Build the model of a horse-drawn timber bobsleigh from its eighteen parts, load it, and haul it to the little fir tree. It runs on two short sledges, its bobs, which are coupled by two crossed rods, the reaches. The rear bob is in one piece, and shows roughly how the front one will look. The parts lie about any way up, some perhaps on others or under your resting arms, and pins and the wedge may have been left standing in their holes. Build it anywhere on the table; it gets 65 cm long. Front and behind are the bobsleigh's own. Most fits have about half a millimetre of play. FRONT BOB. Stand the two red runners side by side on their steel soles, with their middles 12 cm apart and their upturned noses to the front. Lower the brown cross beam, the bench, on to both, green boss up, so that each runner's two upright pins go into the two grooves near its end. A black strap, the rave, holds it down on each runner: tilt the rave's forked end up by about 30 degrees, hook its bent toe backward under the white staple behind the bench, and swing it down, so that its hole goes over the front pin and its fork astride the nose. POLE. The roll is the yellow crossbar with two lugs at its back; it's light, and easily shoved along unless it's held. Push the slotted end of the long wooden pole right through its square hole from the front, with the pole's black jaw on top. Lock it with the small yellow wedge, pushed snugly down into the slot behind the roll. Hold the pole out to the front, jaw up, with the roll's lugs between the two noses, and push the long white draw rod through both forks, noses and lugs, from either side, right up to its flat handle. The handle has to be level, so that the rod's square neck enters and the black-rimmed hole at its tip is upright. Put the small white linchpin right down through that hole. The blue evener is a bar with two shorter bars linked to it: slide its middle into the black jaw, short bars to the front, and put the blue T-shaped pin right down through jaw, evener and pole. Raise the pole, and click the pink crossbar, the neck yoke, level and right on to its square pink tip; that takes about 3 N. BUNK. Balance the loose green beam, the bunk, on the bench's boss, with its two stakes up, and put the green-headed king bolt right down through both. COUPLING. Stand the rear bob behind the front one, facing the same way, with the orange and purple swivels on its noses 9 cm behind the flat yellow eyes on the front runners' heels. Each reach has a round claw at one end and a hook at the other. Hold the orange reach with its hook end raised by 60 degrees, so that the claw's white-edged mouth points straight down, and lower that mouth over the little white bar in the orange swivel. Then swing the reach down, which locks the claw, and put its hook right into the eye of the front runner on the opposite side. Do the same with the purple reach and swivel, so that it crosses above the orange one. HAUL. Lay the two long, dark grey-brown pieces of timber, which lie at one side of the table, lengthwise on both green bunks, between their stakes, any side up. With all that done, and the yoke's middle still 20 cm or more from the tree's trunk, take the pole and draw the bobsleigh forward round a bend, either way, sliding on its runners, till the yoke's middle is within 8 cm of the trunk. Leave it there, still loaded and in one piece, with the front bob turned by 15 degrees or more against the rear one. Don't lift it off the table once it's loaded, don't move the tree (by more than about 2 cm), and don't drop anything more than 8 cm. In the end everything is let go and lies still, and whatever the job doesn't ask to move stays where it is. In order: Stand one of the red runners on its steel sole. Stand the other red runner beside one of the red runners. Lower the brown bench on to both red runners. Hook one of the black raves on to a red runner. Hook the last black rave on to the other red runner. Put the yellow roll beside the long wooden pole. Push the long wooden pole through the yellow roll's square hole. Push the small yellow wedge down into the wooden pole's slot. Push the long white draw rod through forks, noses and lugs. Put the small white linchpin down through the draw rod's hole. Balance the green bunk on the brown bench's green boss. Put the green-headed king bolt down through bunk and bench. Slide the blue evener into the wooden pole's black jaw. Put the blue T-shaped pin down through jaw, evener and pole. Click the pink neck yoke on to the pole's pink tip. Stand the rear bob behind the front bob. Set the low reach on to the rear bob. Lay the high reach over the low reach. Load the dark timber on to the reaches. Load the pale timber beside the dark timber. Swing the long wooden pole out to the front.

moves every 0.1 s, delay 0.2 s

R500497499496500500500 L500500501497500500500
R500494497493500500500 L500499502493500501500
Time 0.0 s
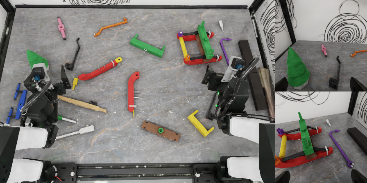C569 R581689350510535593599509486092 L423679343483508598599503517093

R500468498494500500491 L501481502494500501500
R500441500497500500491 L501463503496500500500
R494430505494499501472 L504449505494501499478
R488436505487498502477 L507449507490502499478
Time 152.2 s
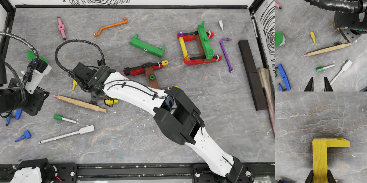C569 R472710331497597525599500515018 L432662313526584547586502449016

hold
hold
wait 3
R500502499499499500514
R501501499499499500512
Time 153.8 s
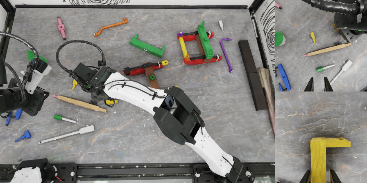C569 R473711331496597524599500515029 L432662313526584547586502449016

R483453487502482505500
R471456485504468509500
R461460482506456512500
R456466481508448514506
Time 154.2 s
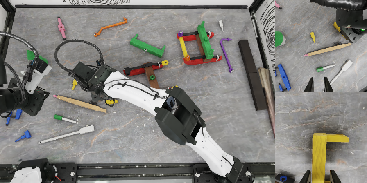C569 R472707329496597522597499523029 L432662313526584547586502449016

R456474479510444514506
R456477479513444514506
R456475479516445515500
R459473481516452516500
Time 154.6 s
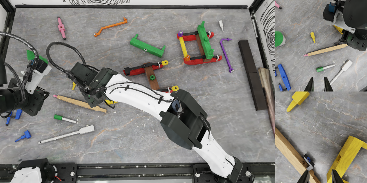C569 R464703324477596518576506564035 L432662313526584547586502449016

R461471484516459516500
R466479491512472513500
R470489496509483510500
R476490497506490508500
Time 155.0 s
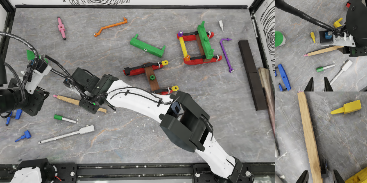C569 R456704320463592514542503591037 L432662313526584547586502449016

R481492497503494507500
R485493496502496505500
R487494496501497505500
R488495496501498504500
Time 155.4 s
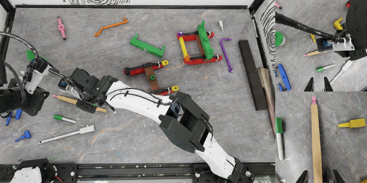C569 R453703320457589515533500595037 L432662313526584547586502449016

R488495496501498504500
R490496496500498503500
R492497497
R495498499
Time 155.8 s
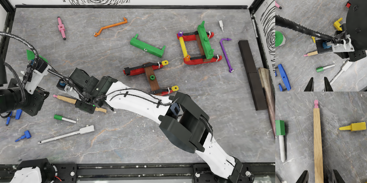C569 R451702319455588515531500595037 L432662313526584547586502449016

R498498501
R500499500
hold
hold
